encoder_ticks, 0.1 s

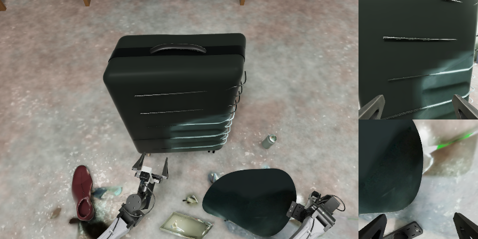R joints -52 83 81 -78 -2 -20, 178 -530 189, 14 -9 -99, -53 -85 1, 91. L joints -41 75 59 33 -25 7, 366 98 429, 93 -26 27, -27 -96 0, 91. Camera 16 -13 1436, 46 1 -89, 0 -100 -1
1456,2992,2971,1155,2022,1822,91,1578,2896,2723,2419,1765,2125,91

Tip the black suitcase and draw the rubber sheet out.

done
